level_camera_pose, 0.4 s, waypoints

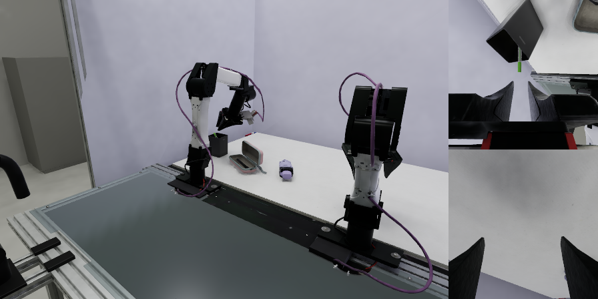R 464 377 816, 10 89 44, -99 13 -2, 93. L -20 349 1302, -32 89 32, 22 40 -89, 26. Camera 511, 0 34 94, 100 0 0
R616594454510589544401513498093 L495587575468589532522540411026

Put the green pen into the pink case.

L492594579465589530521538410025
